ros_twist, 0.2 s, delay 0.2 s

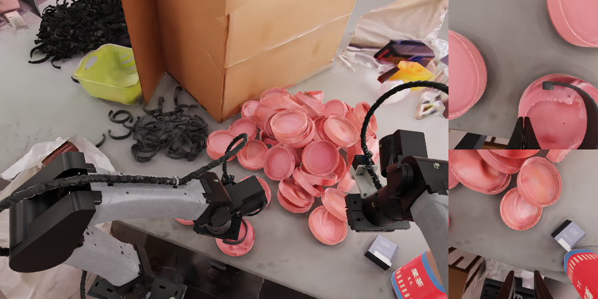R 225 -195 170, 23 7 -97, 30 -95 0, 21. L 184 91 43, 27 6 -96, 9 -100 -4, 3. Camera -109 -8 717, 61 18 -77, 29 -96 0

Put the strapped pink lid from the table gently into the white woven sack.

right_twist: {linear: {x: 0.000, y: 0.000, z: 0.000}, angular: {x: 0.00, y: 0.00, z: 0.00}}
right_gripper: {position: 0.022}
left_twist: {linear: {x: 0.079, y: 0.198, z: 0.074}, angular: {x: -0.14, y: -0.17, z: 0.45}}
left_gripper: {position: 0.000}
